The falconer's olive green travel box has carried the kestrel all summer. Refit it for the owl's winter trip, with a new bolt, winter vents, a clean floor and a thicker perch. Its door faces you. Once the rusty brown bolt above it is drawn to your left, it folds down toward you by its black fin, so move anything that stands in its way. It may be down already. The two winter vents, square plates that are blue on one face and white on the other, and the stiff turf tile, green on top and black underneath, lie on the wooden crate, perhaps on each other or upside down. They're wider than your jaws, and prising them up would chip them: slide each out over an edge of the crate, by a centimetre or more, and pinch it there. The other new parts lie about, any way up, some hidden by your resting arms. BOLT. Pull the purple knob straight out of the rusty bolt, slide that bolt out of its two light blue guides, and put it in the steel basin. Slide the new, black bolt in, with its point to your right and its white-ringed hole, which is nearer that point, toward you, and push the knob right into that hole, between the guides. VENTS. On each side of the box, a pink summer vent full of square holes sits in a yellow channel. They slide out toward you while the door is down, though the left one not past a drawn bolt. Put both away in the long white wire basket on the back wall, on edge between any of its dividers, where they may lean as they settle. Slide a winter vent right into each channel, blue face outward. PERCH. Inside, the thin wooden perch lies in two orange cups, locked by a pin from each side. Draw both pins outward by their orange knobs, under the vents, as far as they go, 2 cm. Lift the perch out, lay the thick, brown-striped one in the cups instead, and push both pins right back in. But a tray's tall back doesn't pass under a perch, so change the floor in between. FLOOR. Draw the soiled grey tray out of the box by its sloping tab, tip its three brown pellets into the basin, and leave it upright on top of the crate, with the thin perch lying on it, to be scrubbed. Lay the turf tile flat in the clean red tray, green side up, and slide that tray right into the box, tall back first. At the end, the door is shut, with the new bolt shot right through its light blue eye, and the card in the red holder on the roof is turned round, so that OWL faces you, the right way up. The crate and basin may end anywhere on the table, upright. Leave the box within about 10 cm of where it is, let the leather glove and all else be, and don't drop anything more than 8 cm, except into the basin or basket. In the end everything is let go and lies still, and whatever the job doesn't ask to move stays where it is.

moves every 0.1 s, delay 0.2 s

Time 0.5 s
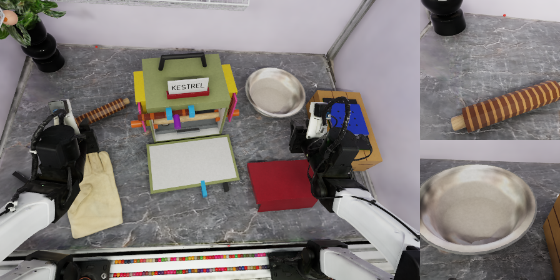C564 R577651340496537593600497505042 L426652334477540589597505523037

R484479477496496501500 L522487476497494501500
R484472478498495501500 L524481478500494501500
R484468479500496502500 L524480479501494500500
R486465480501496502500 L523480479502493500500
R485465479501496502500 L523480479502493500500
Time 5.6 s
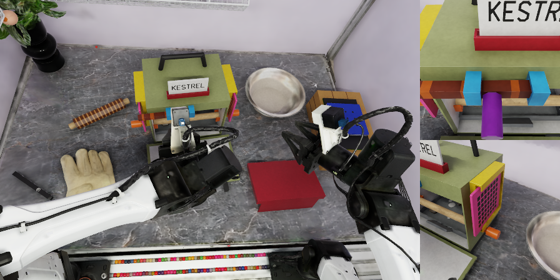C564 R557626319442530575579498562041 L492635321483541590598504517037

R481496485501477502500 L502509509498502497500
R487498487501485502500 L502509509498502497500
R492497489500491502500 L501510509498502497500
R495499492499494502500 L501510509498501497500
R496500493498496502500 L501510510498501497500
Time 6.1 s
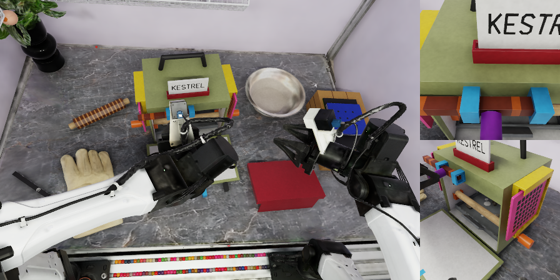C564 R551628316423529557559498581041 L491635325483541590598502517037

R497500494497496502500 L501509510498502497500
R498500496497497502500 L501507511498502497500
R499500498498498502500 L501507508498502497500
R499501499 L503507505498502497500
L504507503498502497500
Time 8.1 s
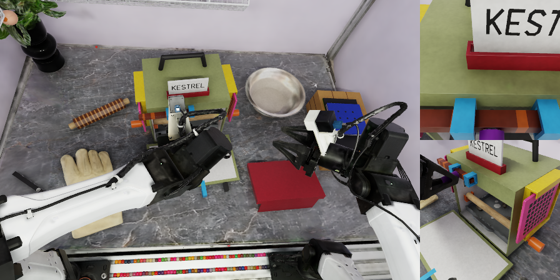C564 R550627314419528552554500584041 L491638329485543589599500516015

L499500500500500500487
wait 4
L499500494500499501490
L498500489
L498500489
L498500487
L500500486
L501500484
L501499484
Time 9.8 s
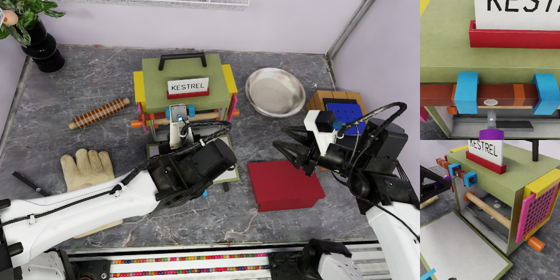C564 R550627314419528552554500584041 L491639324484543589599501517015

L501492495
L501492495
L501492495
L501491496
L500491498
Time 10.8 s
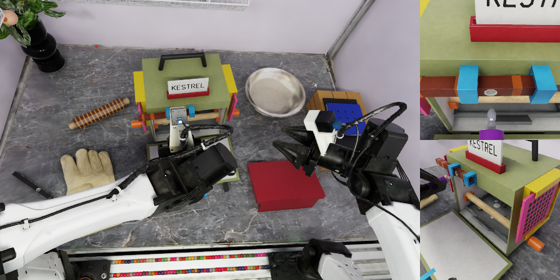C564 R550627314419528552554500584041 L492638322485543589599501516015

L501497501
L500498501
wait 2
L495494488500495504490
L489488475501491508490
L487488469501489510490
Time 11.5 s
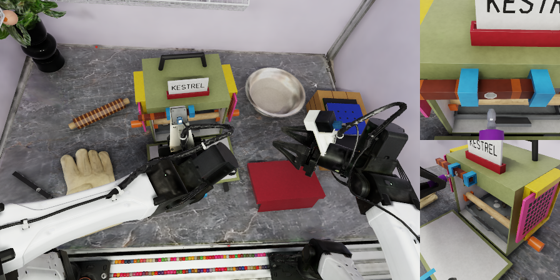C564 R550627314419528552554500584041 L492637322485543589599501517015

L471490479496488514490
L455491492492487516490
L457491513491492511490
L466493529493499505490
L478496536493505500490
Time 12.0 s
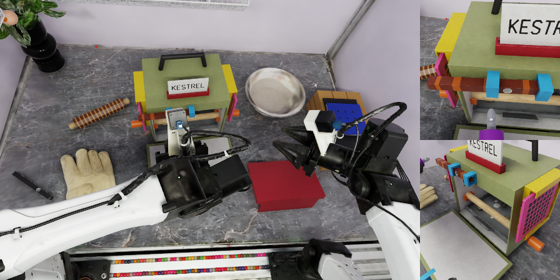C564 R550627314419528552554500584041 L488627315474542587596505527015

L489500539494510496490
L499505542494514494490
L504511541494515494490
L508511531495514495490
L511511525496513495490
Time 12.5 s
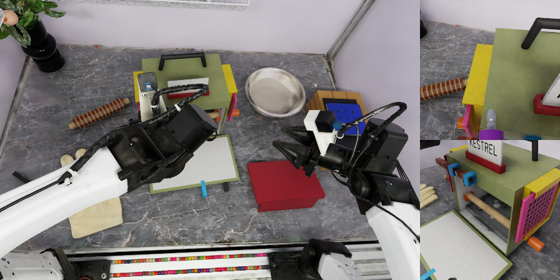C564 R550627314419528552554500584041 L476623329474546585596503528015

L510512521497512496490
L508514520497510496490
L505514518497508497490
L504515514498506498490
L504519510498504499490
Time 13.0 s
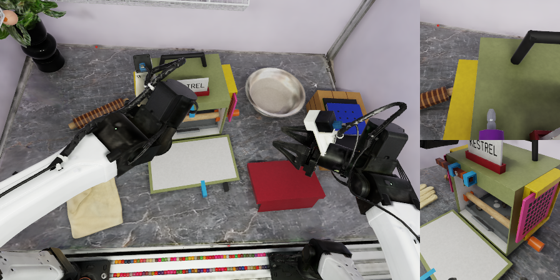C564 R550627314419528552554500584041 L475624339484549586598498519015

L503522508497503500490
L502521507497502500490
L502522506497502500490
L502525505497502501490
L503525504496502501490
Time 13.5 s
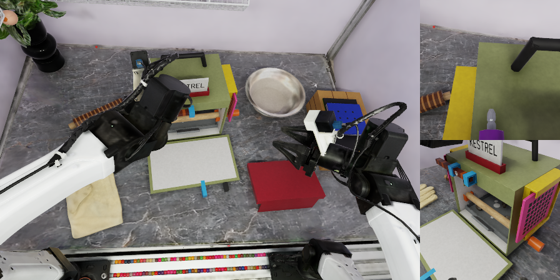C564 R550627314419528552554500584041 L475625341486549586598496518015

L503522504496502501490
L504519504497502500490
L504518504497502500490
L504518504497502500490
L504518504497502501490
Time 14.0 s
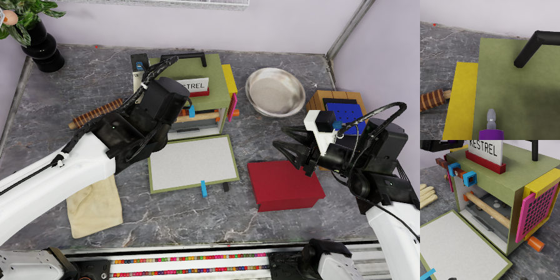C564 R550627314419528552554500584041 L474626341486549586598497518015

L503516503497502501490
L502510502
L501503501
L501503500
L500503499
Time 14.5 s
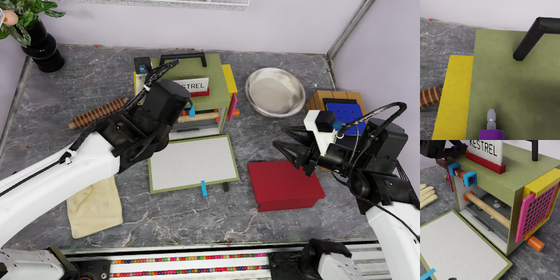C564 R550627314419528552554500584041 L475630342487551585598497517015

L500503499
L500503499
L500503499
L500503499
L500503499
L500503499
L500503499
L500503499
L500503499
L500503499
L500503499
L499503499
L500503499
L500503499
L500503499
R487501501497505506500 L499503499499500500524
R475501503495509513500 L499503499499500500524
R464500502493512519500 L499503499499500501520
R465491507494516523500 L498503499
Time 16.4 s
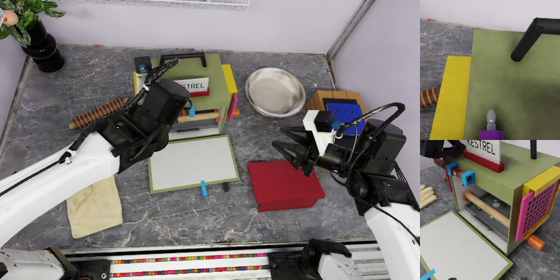C564 R548630314419528552555504583041 L476630342488550585599497516027

R467484512494520525500 L497499493498498502500
R468482513494522526500 L496494487498497502500
R469480513495523527500 L497488476498497502500
R470480513495524528500 L498481465499497502500
R472481514495525529500 L492481469495495495500
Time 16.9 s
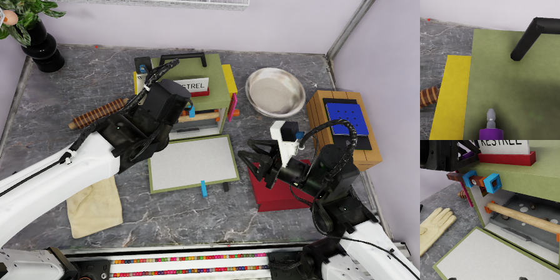C564 R531635310419521555559526577041 L475630342487551585599497517038

R472481514494525530500 L485480478490493489500
R474480514495526531500 L473479497489488485500
R475477512495526532500 L466473510490484482500
R475473512496525533500 L465473518492483482500
R474470512496525535500 L467477519491483482500
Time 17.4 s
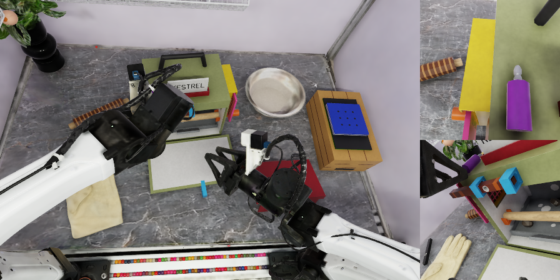C564 R510640308427514567563552558041 L471630333483564575597497525038

R473465513497524536500 L480481512495489487500
R472466512496523537500 L493481506500494490500
R475470511495522536500 L502482501504499494500
R475476510494521535500 L505479503506500495500
R477484511492521532500 L505477505508500495500
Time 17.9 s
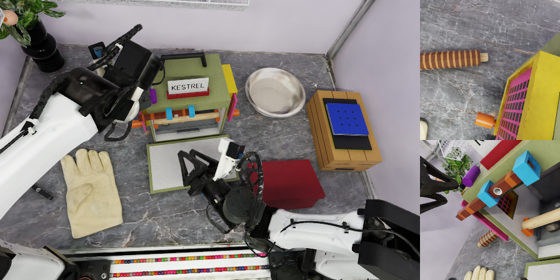C564 R494640308442504581557573538041 L459629338479576562590490543038

R478492511491521530500 L504476506508499495500
R480495513490520528500 L504477506508499496500
R481498512490519527500 L503479505507499496500
R490498509493514520500 L502486503506500498500
R490500508493512517500 L499490501504500499500
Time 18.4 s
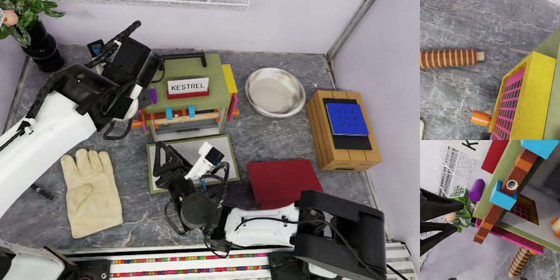C564 R481638312461497592536592518041 L460627338481576563589487543038

R490502508493510514500 L499493501503500499500
R485502509494509514500 L498496500
R489503505495506509500
R492505505496505507500 L498502500
R494504505496505506500 L498502500
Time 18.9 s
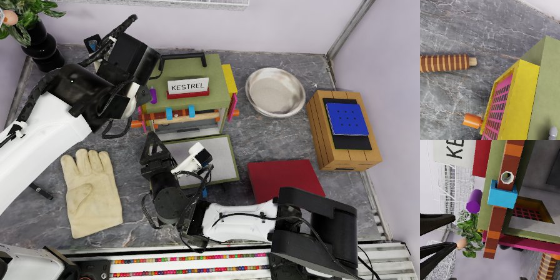C564 R476636316473497596516598507041 L461623339483573566589482542038

R492503507497505507500 L498502500
R493502507497505506500 L498502500
R494503508496505506500 L498502500
R495503509496506506500 L499502500
R495503507497505505500 L499502499
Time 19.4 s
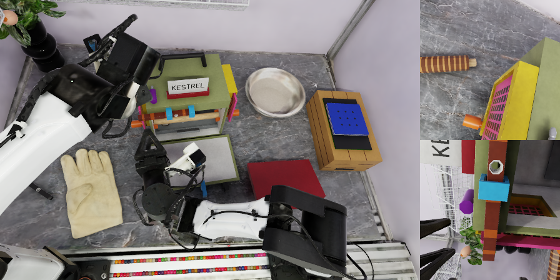C564 R473636318477499597508600503041 L461623339483573566589482542038

R497504505498504502500 L500502499
R500505503499503500500 L499502499
R500504503
R500503503
R500502502
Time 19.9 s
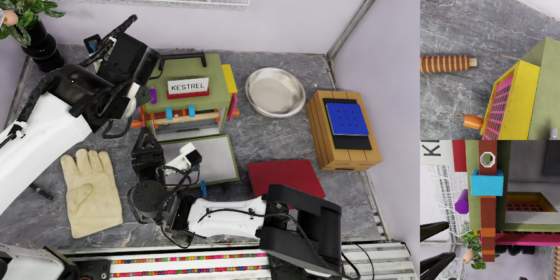C564 R471636319480501598502600500041 L461623339483573566589482542038

R500501502
hold
hold
hold
hold
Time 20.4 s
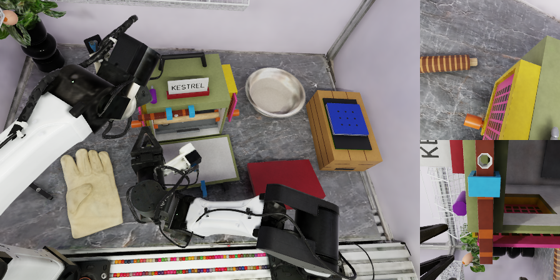C564 R471637319482501598502600500041 L461624339483573566589483542038

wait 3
R497500509500499500500
R494499516500498501500
R493499517
R494499515500497501500
R493500511500497500500
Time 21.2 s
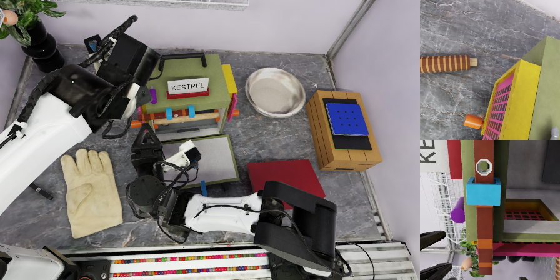C564 R471637323484501599502600500041 L461623339483573566589483542038

R494500509500497500500
R494500507
R496500508
R496499506
R496498506500498500500
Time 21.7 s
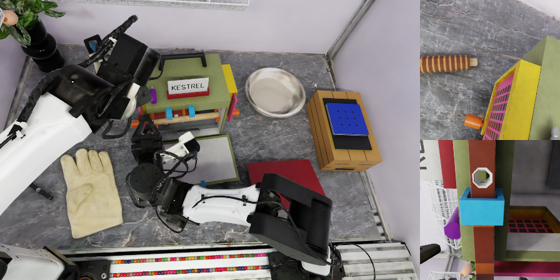C564 R471637328484501599502600500041 L461623339483573566589483542038

R495497506
R495497506
R496499504
R496500501
R496501499
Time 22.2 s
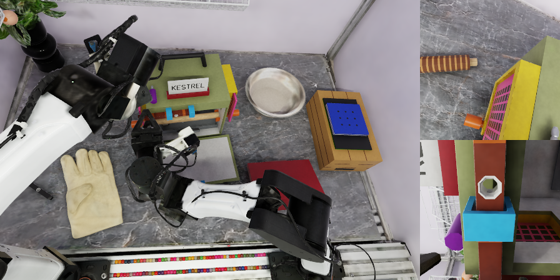C564 R471636331485501599501600500041 L461623339483573566589483542038

R496500499
R496500499
R496500499
R497500499
hold
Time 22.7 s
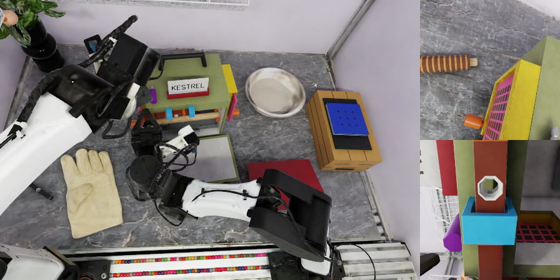C564 R470636331483501599502600499041 L461623339483573566589483542038

hold
hold
hold
R500500500500501501495
R500500500500501501495
R501500500500501500495
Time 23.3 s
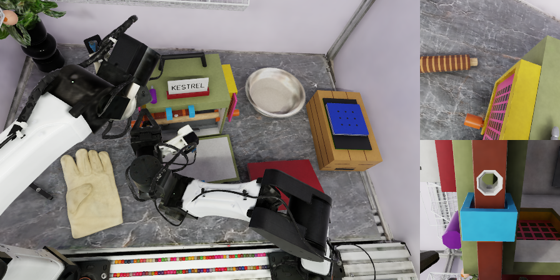C564 R470636331482501598502600499041 L461624339483573566589483542038

R502500500500501500495
R501499500500501500495
R501499500500500500495
R501499500500500500495
R501499500500500500495
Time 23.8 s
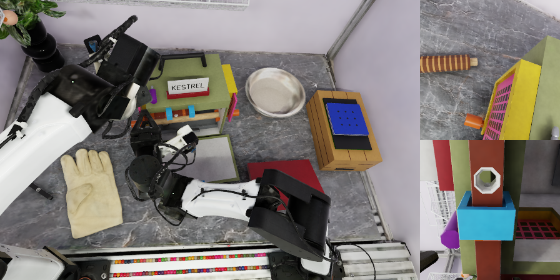C564 R469636331482501598502600499032 L461624339483573566589483542038

R501499500500500500495
R501499500500500500495
R501499500500500500495
R500499499500500500495
R501499500500500500495
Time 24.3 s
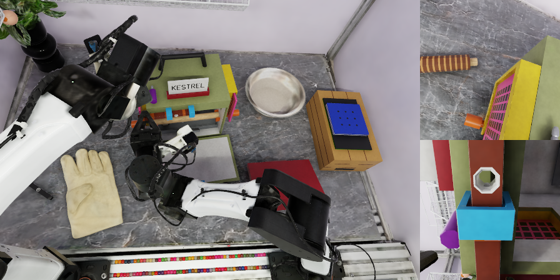C564 R469636331482501598502600499023 L461624339483573566589483542038

R501499500500500500495
R501499500500500500495
R500499499500500500495
R500499499500500500495
R501499500500500501495
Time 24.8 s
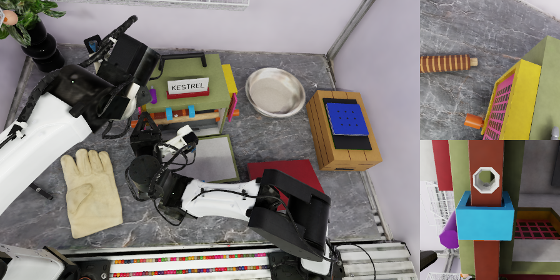C564 R469636331482501598502600499014 L461624339483573566589483542038

R501498500500500501495
R501498500500500501495
R500498499500500501495
R501498500500500500508
hold
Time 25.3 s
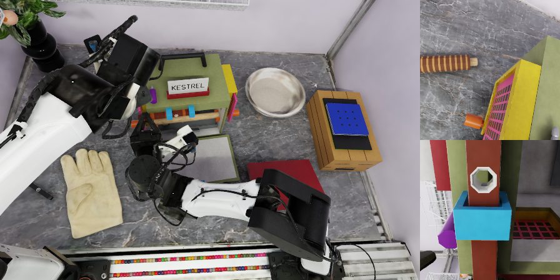C564 R469637331482501598502600499012 L461624339483573566589483542038

hold
hold
hold
hold
hold
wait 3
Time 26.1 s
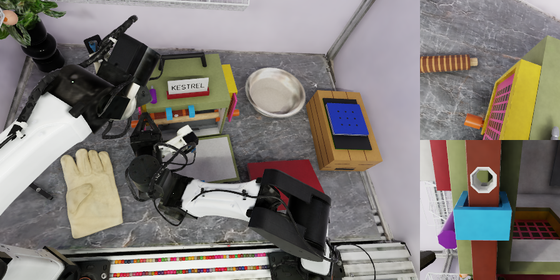C564 R469637331482502598502600499012 L461624339483573566589483542038

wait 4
R497499499
R495499497501501501500
R493499497
R491499498
R488499497
R486500497
R484500497
R481500496
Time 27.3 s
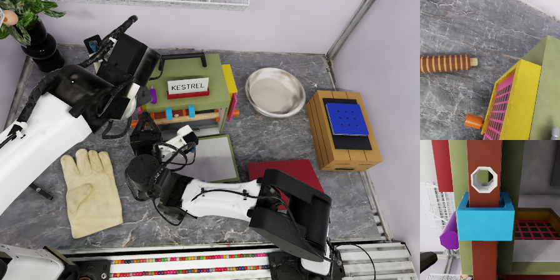C564 R469636331483502599502600498012 L461624339483573566589483542038

R480500495
R480500495
R480500495
R480500496
R479501495
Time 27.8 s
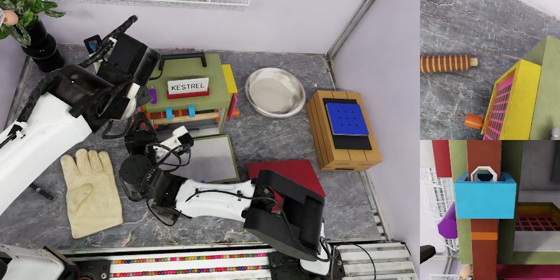C564 R467636331485502599501600498012 L461624339483573566589483542038

R479501495
R480501496
R480501496
R480501496
R480501496
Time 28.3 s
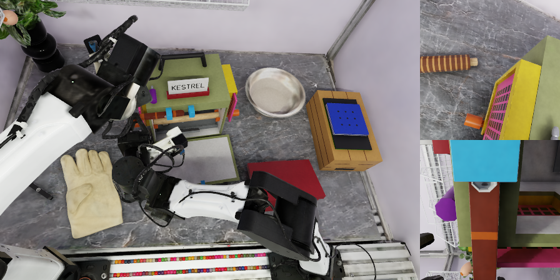C564 R463636330485502599501600498012 L461624339483573566589483542038

R480502495501498499500
R480502495
R481502495
R480502496
R480502495
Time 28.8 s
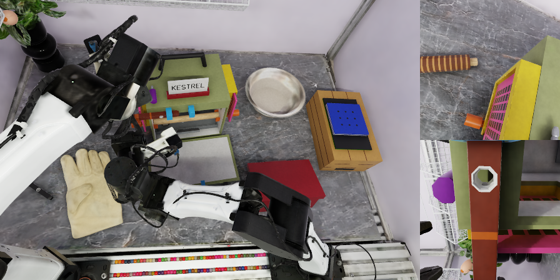C564 R460636329485502599500600498012 L461624339483573566589483542038

R480502495
R480503495501498498500
R480503495501498498500
R480503495501498498500
R480503495501498497500
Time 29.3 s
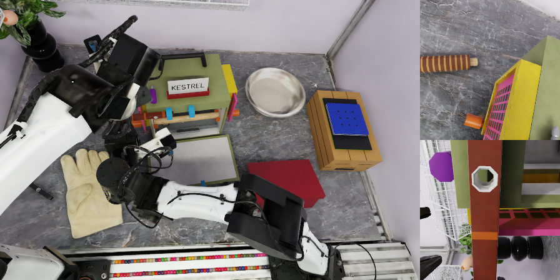C564 R457636329484501599500600499012 L461624339483573566589483542038

R480503495501498497500
R480503495501498497500
R483504496501498497500
R486505496501498497500
R490508498500499497500
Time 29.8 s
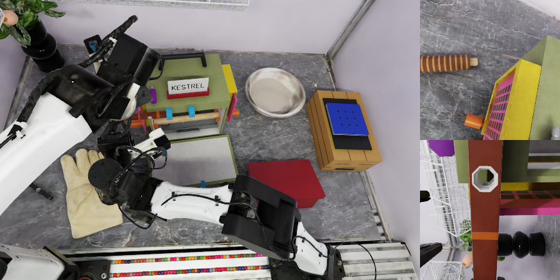C564 R453635328484501599499600499012 L461624339483573566589483542038

R491511499500499497500
R491511499500499497500
R491511499500499497500
R492512499500499497500
R494512498499499497500
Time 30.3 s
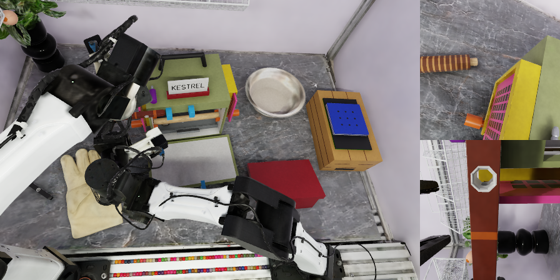C564 R452633328483500599499600500012 L461624339483573566589483542038

R497508498
R499501499
hold
hold
hold
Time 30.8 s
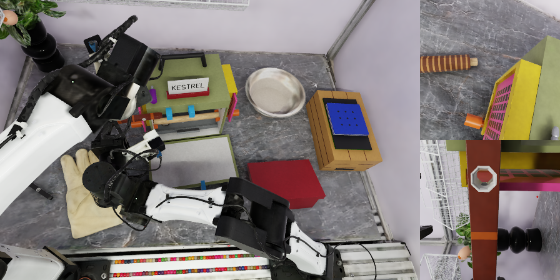C564 R450637327483501598502600499012 L461624339483573566589483542038

hold
hold
R500498501
R500498500
R500498500
hold
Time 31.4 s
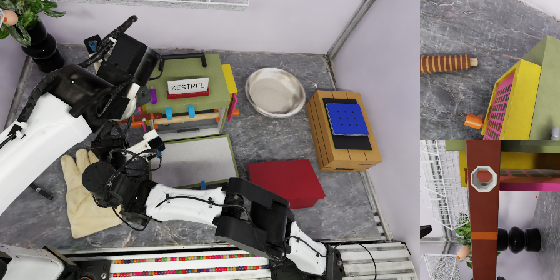C564 R450637327483501598502600499012 L461624339483573566589483542038

hold
R505498486501501500490
R508497472
R517497461501502499490
R526493457501502498490
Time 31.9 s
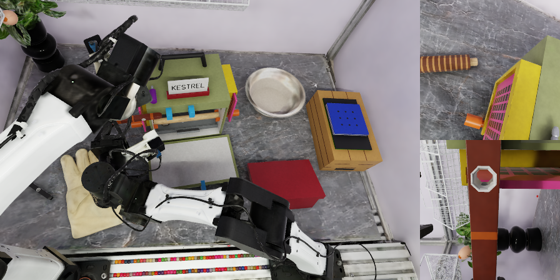C564 R450637326482501598502600499012 L461624339483573566589483542038

R533484460502504500490
R528480477502505503490
R531483480501505502490
R535490479499503498490
R543495473497503495490
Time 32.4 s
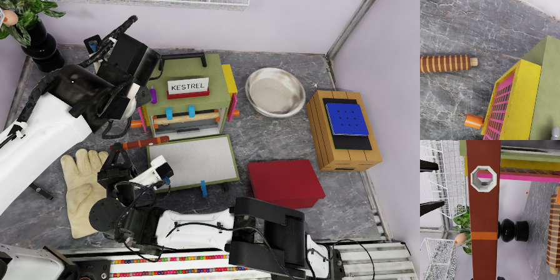C564 R456639311481502598506600499012 L461624339483573566589483542038

R531493479498502498490
R533491484497502498490
R539494488496502496490
R548496487494501493490
R551493491492500493490
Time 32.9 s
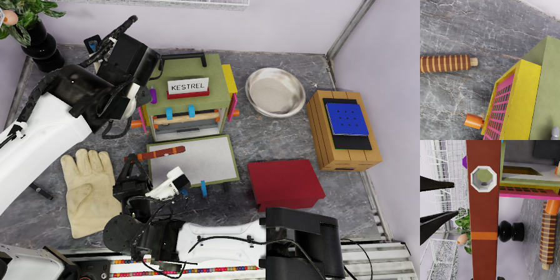C564 R467637303481505598510599496012 L461624339483573566589483542038

R552494497490499493490
R551500502489498491490
R550505507488498490490
R550508512487498488490
R550509514486498488490
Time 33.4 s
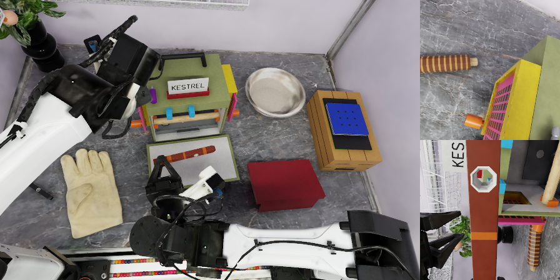C564 R482630300479514597513598488012 L461624339483573566589483542038

R537510509489498490490
R536511511489497489490
R537513514489496488490
R543511518487496487490
R533508513491497489490
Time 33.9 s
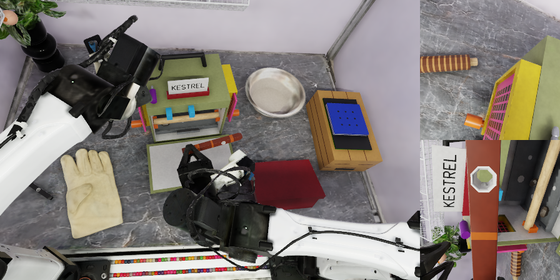C564 R498629306479530593521594474012 L461624339483573566589483542038

R530508512490495490490
R529511514488494491490
R536508521486495493490
R539505524485495494490
R533504523485493496490
